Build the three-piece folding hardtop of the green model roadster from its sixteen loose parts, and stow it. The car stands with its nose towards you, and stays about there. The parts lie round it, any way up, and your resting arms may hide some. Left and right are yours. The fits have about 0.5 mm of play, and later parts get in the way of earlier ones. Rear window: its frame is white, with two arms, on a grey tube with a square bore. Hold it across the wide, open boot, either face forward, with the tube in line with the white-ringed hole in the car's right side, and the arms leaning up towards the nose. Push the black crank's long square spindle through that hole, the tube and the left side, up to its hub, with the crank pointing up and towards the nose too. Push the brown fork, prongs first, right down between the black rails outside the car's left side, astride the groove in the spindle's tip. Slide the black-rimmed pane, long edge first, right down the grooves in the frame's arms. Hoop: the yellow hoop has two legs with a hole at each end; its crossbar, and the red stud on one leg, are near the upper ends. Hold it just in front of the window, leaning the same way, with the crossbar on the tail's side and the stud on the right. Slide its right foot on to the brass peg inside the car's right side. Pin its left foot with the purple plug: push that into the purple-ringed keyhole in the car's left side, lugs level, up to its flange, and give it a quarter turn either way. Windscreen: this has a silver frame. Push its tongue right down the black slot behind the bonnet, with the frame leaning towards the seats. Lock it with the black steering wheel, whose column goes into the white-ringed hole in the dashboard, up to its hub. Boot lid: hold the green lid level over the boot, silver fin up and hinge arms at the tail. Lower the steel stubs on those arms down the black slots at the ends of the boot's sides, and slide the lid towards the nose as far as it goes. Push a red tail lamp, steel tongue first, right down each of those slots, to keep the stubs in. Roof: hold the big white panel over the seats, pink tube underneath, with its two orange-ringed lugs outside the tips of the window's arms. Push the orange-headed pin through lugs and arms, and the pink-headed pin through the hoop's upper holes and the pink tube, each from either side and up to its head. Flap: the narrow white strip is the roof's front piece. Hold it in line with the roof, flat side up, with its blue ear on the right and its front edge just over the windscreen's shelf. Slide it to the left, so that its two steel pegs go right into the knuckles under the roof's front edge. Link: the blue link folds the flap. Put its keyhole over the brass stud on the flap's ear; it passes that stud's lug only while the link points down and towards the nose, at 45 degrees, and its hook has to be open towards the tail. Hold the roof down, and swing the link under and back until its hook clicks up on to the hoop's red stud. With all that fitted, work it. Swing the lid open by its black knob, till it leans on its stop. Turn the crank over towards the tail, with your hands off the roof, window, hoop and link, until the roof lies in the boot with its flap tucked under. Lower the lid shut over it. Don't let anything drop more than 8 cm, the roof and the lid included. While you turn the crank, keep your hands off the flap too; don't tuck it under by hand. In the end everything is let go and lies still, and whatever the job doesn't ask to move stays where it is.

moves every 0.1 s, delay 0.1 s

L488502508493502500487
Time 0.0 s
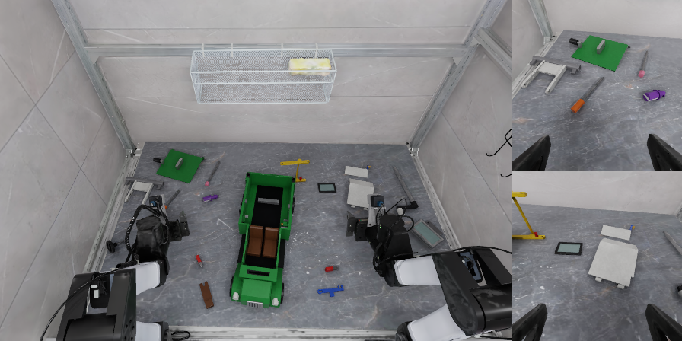C550 R583703380498539592600498503094 L429701376490546588599497513094

L477504516487504501487
L468503525482506501493
L469505526479510501500
L474512521475512501500
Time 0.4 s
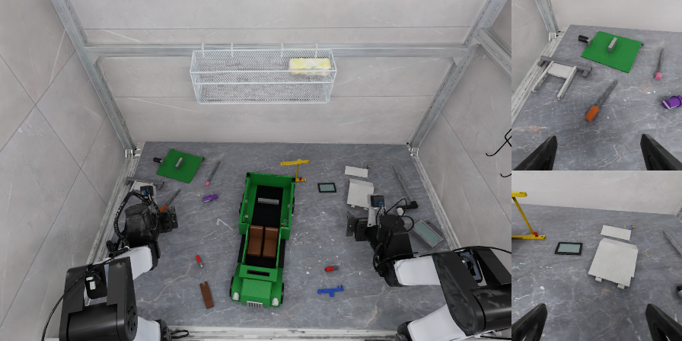C550 R583703380498539592600498503094 L418699384489555583599499513081

L476518516473513500500
L477520513472513500500
L477519512472512499500
L476517511473512499500
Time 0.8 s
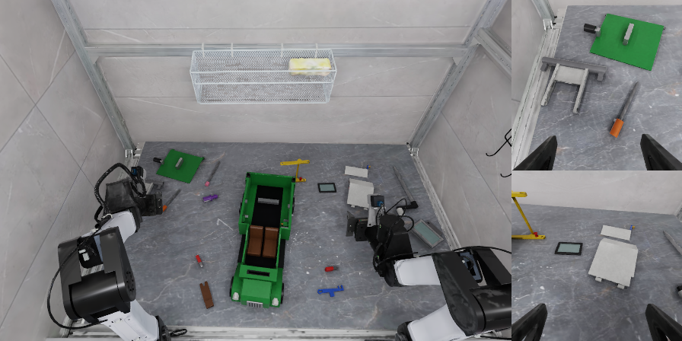C550 R583703380498539592600498503094 L407701394495573568600503504081

L476516510473512498500
L486514500479509498500
L489514498480508498500
L491514496480508497500
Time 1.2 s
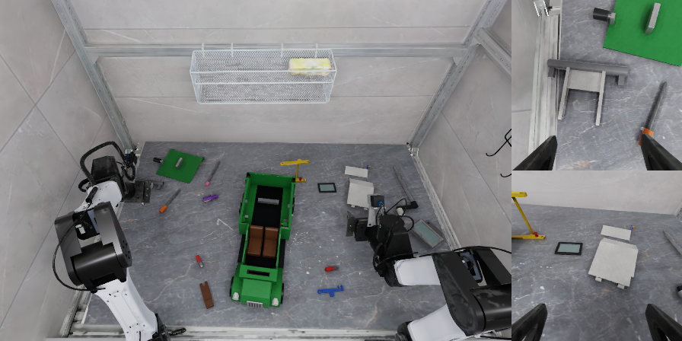C550 R583703380498539592600498503094 L399703399499585553600504496081

L486510503482507498500
L488508498486505498500
L491509493487504499500
L493509493487504499500
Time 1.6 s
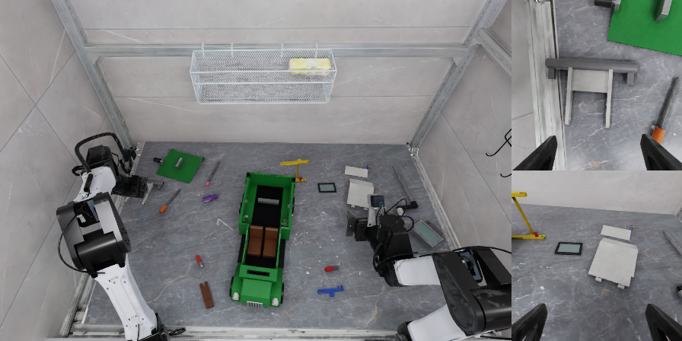C550 R583703380498539592600498503094 L395704403502591542600502491081

L491508498489504499500
L490507497490503499500
L492507494491502499500
L493506494491502500500
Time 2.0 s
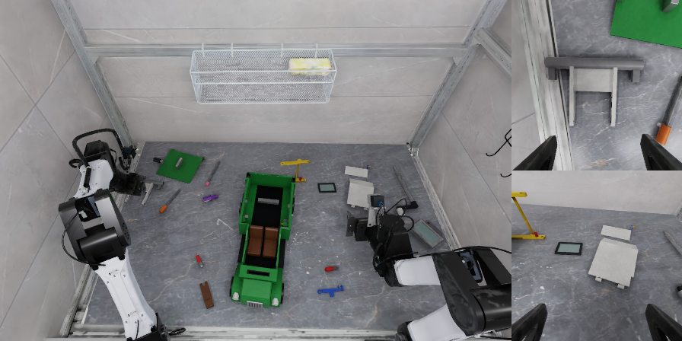C550 R583703380498539592600498503094 L393705405503593537599501488081

L493506496491502500500
L492506498491502500500
L494506496492502499500
L496506492493501499500
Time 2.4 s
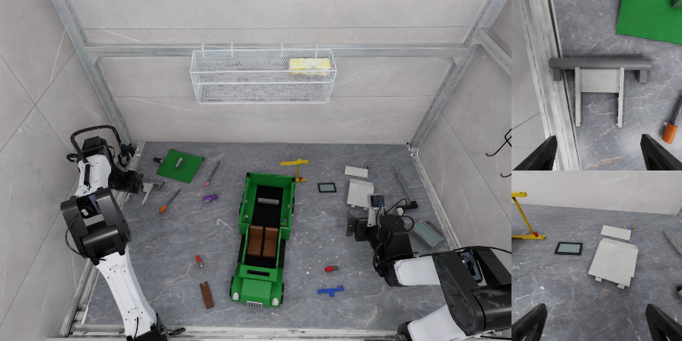C550 R583703380498539592600498503094 L390705406503595532599502486081

L498506490495501499500
L498505492496500499500
L498505494497500499500
L498505494497500499500
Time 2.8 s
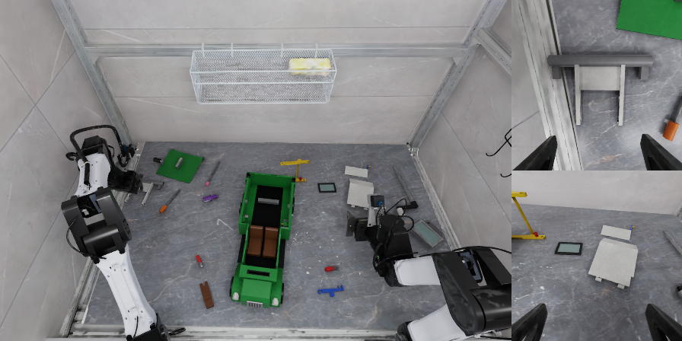C550 R583703380498539592600498503094 L390706405503595530599501486081

L498505494497500500500
L498505495497500500500
L498504495497500499500
L498504495497500499500
L498504495497500499500
L498504495
L498504496
L498504496
L498504496
L498504496
L498504496
L498504496
L498504497
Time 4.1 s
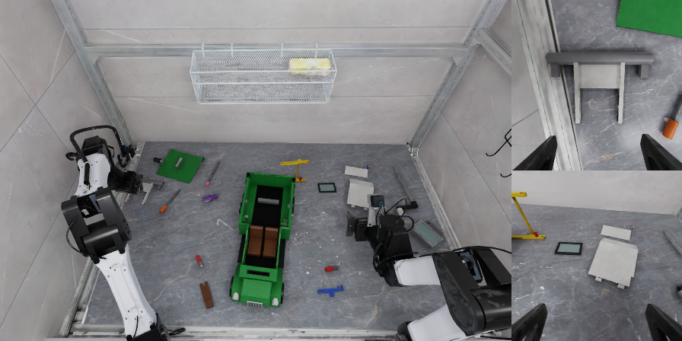C550 R583703380498539592600498503094 L390706405504596529599500486081

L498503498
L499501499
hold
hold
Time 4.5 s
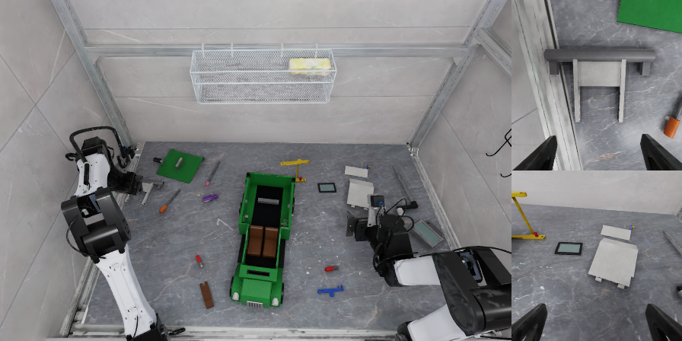C550 R583703380498539592600498503094 L390707404504596528599500486081

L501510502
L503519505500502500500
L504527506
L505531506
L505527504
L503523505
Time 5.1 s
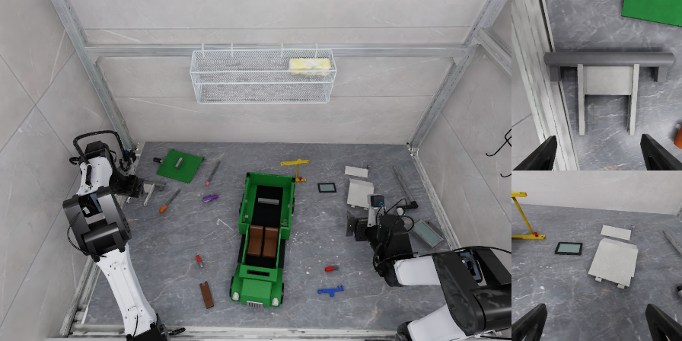C550 R583703380498539592600498503094 L390714405505596527599499485081

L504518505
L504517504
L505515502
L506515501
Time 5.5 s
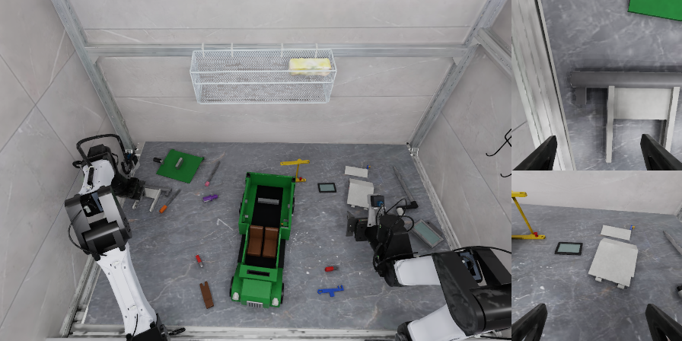C550 R583703380498539592600498503094 L389717406504596528599500485081

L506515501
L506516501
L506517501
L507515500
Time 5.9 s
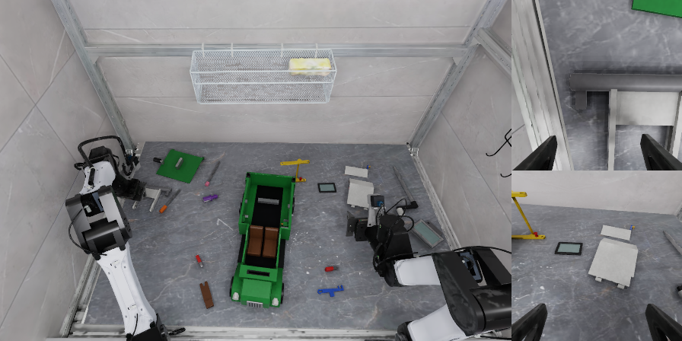C550 R583703380498539592600498503094 L389719407504596529599500485081

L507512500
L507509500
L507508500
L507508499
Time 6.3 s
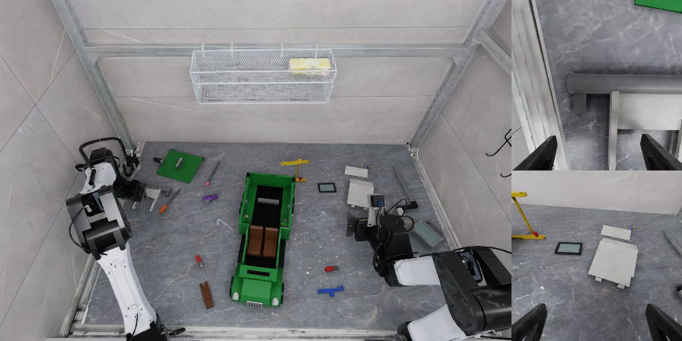C550 R583703380498539592600498503094 L389720407504596529599500485081

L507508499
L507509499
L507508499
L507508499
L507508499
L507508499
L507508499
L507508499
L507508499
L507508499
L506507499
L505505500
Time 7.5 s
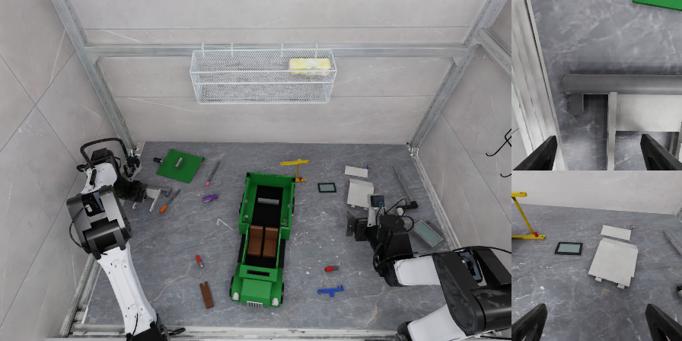C550 R583703380498539592600498503094 L390721407504596528599500485081

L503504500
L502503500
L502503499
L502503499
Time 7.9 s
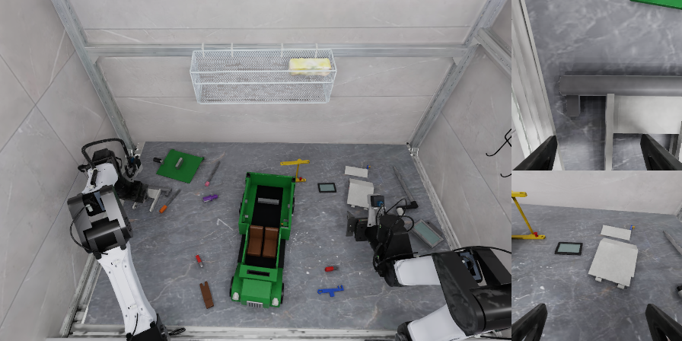C550 R583703380498539592600498503094 L390722407504596528599500485081

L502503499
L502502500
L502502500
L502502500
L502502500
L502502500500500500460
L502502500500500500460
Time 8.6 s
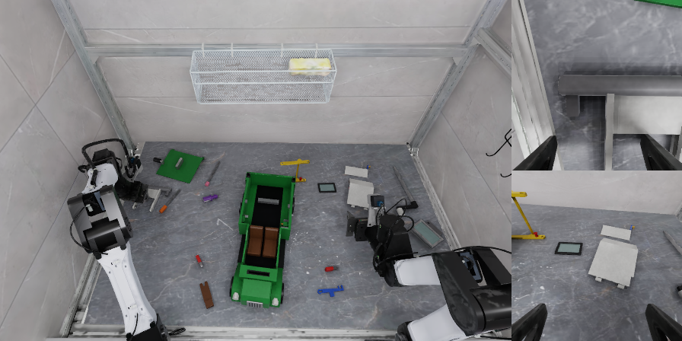C550 R583703380498539592600498503094 L390722407504596528599500485062

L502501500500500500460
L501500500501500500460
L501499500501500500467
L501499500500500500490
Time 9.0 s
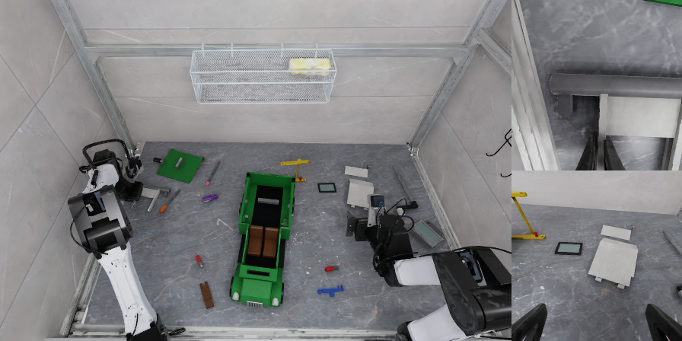C550 R583703380498539592600498503094 L390722407504596528599500484006

L501499499500500500494
L501499499500500500494
L501499499500500500494
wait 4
L501499499500500500540
L501499499500500500540
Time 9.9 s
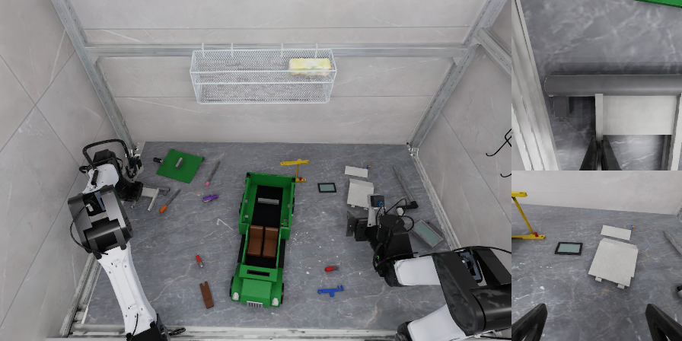C550 R583703380498539592600498503094 L390722407504596529599500484017

L501499498500500500540
L502500497499500499537
L502500496498500499531
L503500495498500499513
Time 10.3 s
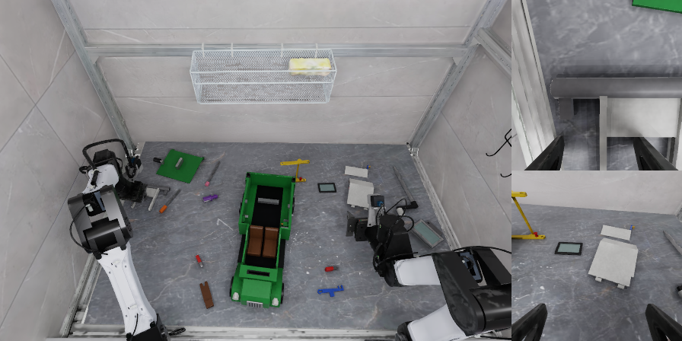C550 R583703380498539592600498503094 L390722408503595530599502484080

L503500495
L503500495
L503500495
L503500495
L503500495
L503490495
L503481495
L503471496
L502460498
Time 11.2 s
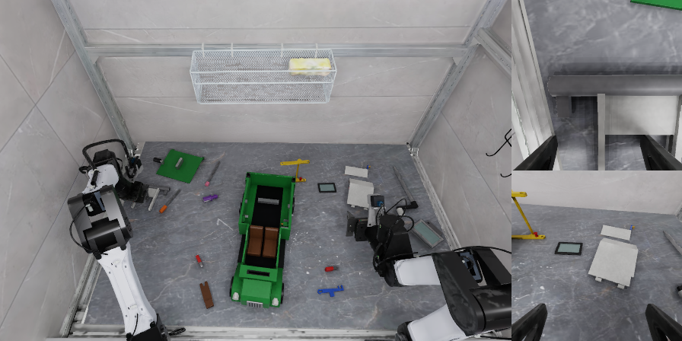C550 R583703380498539592600498503094 L391722405505596526599499484080

L497451500
L493445500504499502500
L492452500505499502500
L492461503505499502500
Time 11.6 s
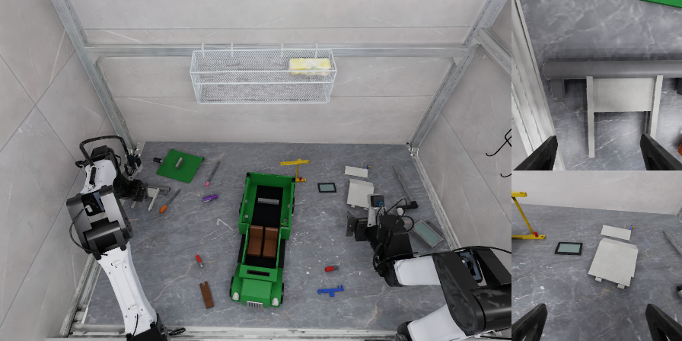C550 R583703380498539592600498503094 L392715404507597524599497484080

L493470505505500502500
L493475506505500502500
L493476507506500503500
L493477508506500503500
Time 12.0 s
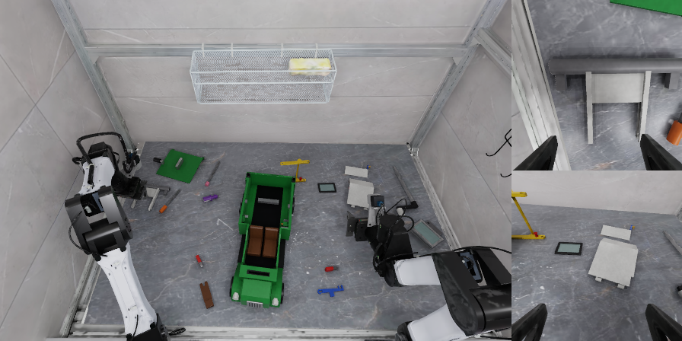C550 R583703380498539592600498503094 L392713403507597523599497484080

L492477508506500503500
L491477508506500503500
L491477508506500503500
L492477508506500503500
L492477508506500503500
L492477508506500503500
L491477508506500503500
L491477508506500503500
L493478507506500503500
L493480506505500502500
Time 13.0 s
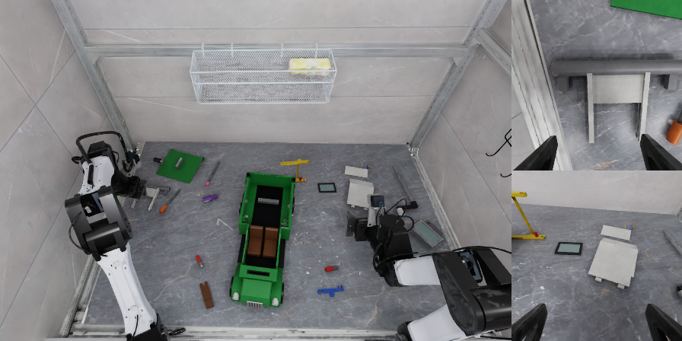C550 R583703380498539592600498503094 L392712403507597524599497484080

L493481506505499502500
L494481506505499502500
L493481506505500502500
L493481506505500502500
L493481506505499502500
L493481506505499502500
L493481506505499502500
L494481506505499502500
L494481506505499502500
L494483505505499502500
L494485504504499502500
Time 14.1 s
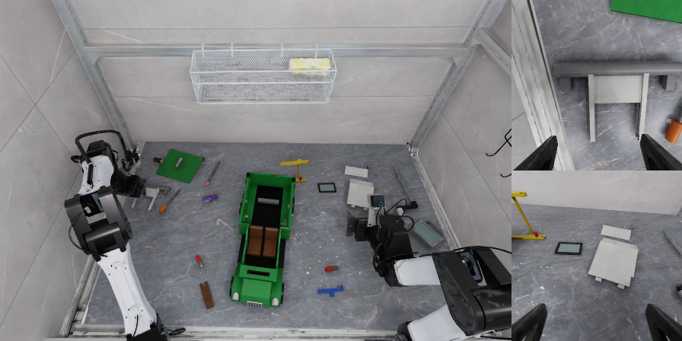C550 R583703380498539592600498503094 L392711404506597525599498484080

L494487504504499502500
L494488504504499502500
L494488504504499502500
L500488498510499501512
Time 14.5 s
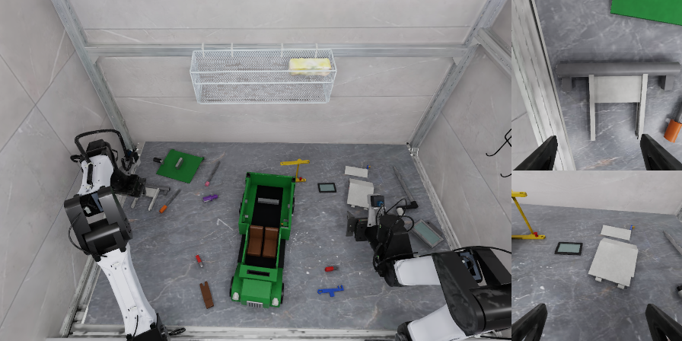C550 R583703380498539592600498503094 L392710404506597525599498484080

L504489494514499500512
L507489491517499499507
L501486505517499499500
L499487510517499500500
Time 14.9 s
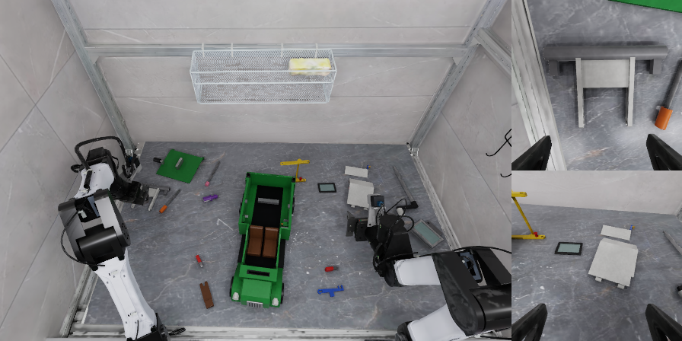C550 R583703380498539592600498503094 L395710397506595532599499484092

L499489511516500499500
L503492504514500498500
L503490504514499498500
L502489504514499499500
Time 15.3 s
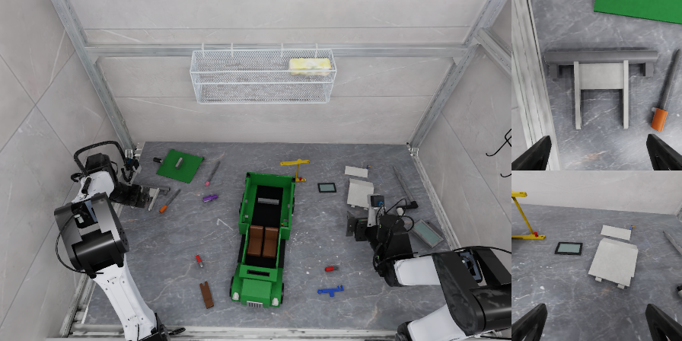C550 R583703380498539592600498503094 L396710397507591540599500484092

L503489505514499498500
L501489506512499498500
L499490508510499499500
L497490508508499499500
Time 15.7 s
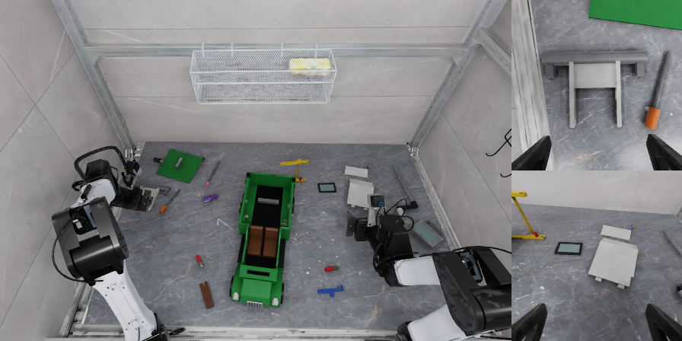C550 R583703380498539592600498503094 L398709396507588547599500483092

L497491507506499499500
L498492505505499498500
L498493504505499498500
L498493504505499498500
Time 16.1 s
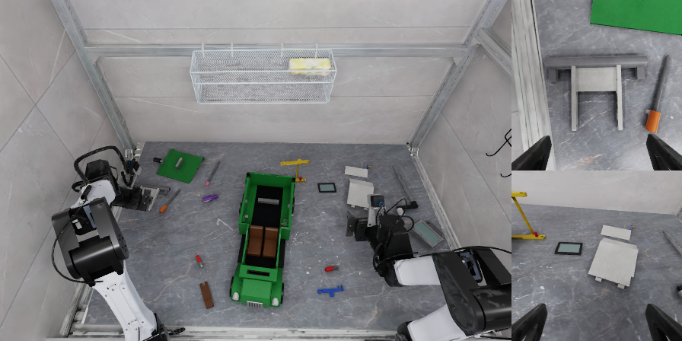C550 R583703380498539592600498503094 L398709397507587548599501483092

L498493504504499499500
L498493504504499499500
L499493504504499499500
L498493504504499499500
L498493504504499499500
L498493504504499499500
L498493504504499499500
L498493504504499499500
L499494503504499499500
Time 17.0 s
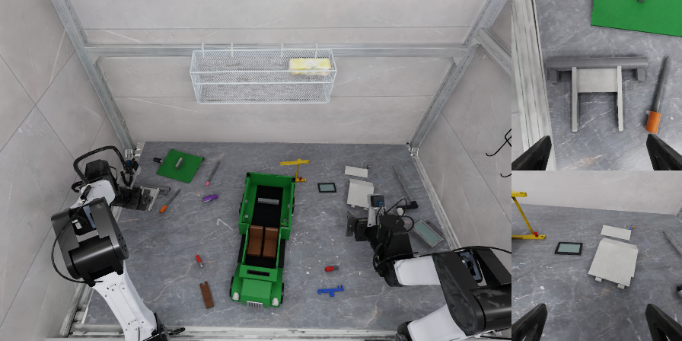C550 R583703380498539592600498503094 L397708397507587550599501484092

L499495502503499499500
L500498501
hold
hold
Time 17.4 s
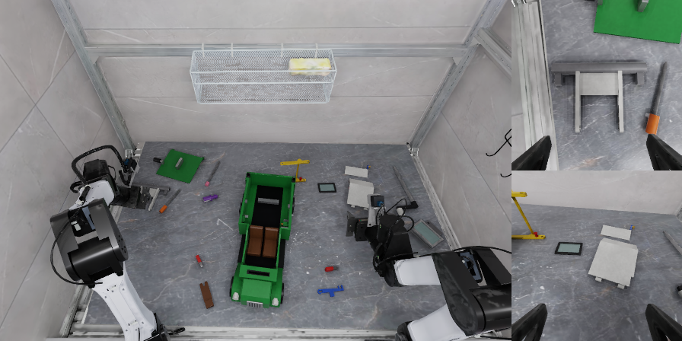C550 R583703380498539592600498503094 L397707398507585552599501484092

hold
L502510502
L503519504
L504526505500501499500
L504530507
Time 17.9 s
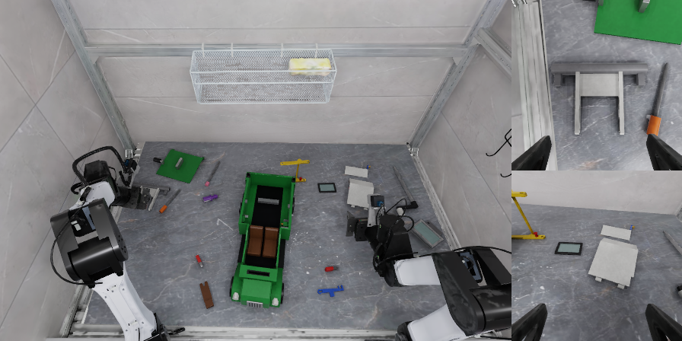C550 R583703380498539592600498503094 L397708398507584553599501485092

L503530506
L504532504
L504529503497501499500
L504527503
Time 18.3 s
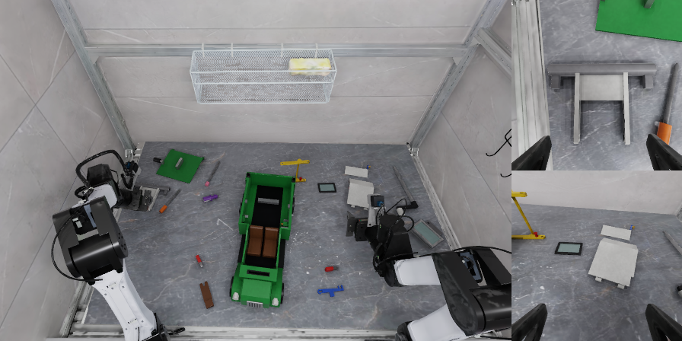C550 R583703380498539592600498503094 L397713400507584554599502485092

L504524502
L505525501497501499500
L505525501497501499500
L506527501497501498500
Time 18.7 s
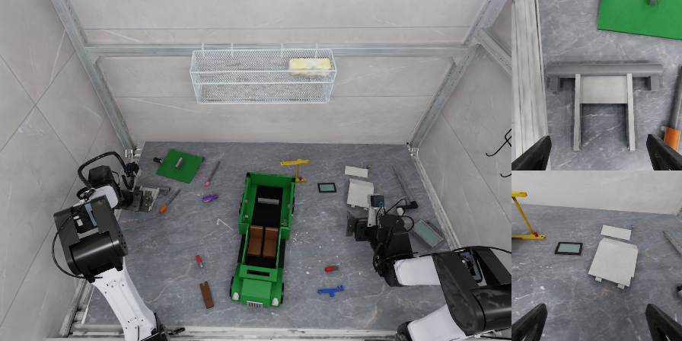C550 R583703380498539592600498503094 L396715401506583555599502485092

L506528501496501498500
L506525500496501498500
L506522500496501499500
L506519500497501499500
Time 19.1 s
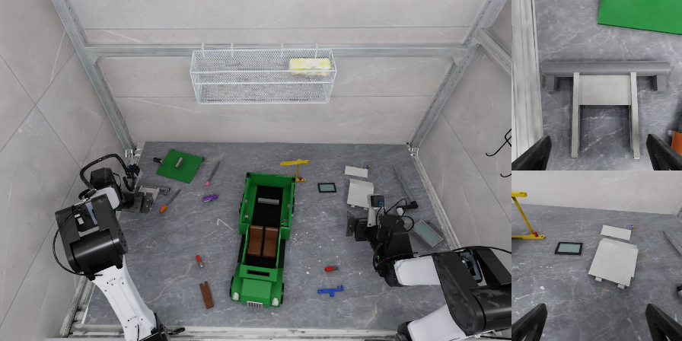C550 R583703380498539592600498503094 L396717401507583555599502485092

L506518500497501499500
L507518499496501499500
L507519498496501498500
L507519498496501498500
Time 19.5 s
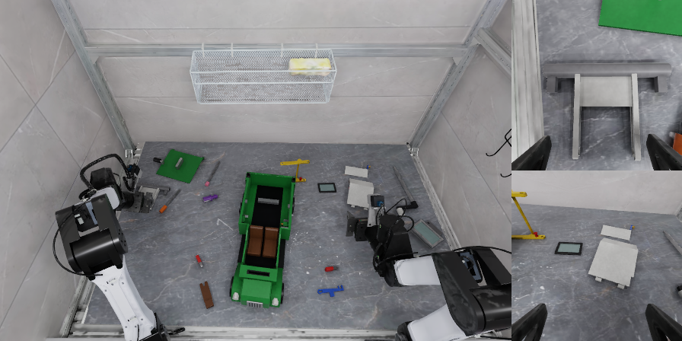C550 R583703380498539592600498503094 L396717401506583555599502486092

L507519498496501498500
L507519498496501499500
L507519498496501499500
L507517498496501499500
L505513499497501499500
L504511499
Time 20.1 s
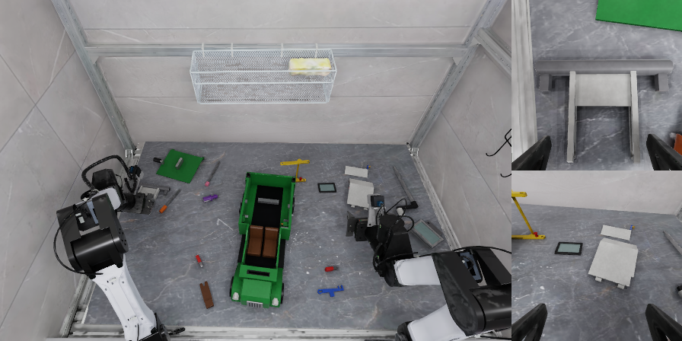C550 R583703380498539592600498503094 L397719401507584554599501485092

L504511499
L504511499
L504511500
L504511500
L504509500
L503506500
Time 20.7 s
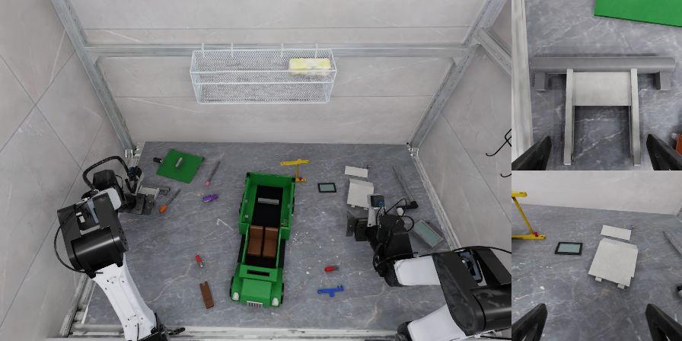C550 R583703380498539592600498503094 L397720401508584553599500485092

L503505500
L502505500
L503505500
L502505500
L503505500
L502505500
L503506501
L503506501
L503506501
L503506501
L503506501
L502505501
L500502501
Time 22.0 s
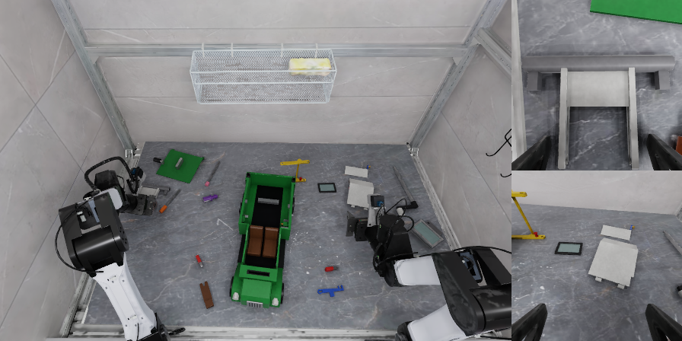C550 R583703380498539592600498503094 L398722401509585552599500484092

hold
L498499501
L498499501
L498499501
L498499501
L498499501
L498499501
L498499501
L498499501
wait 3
L500500500500500500460
L500500500500500500460
